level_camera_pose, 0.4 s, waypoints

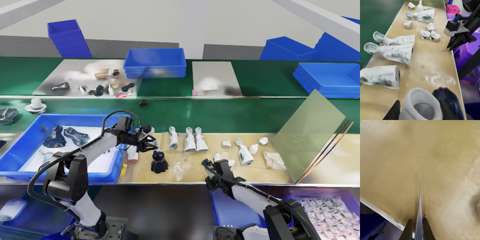R 163 831 299, -29 86 41, 84 2 55, 10. L -121 681 426, 90 44 6, 11 -10 -99, 42. Camera 846, 1 75 66, 100 -1 0
R541708325471586541584502555010 L470670357590544506511490401042

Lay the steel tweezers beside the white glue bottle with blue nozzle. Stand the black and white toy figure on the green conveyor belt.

R541699325472587541584501555000 L470661357590544506511491401000
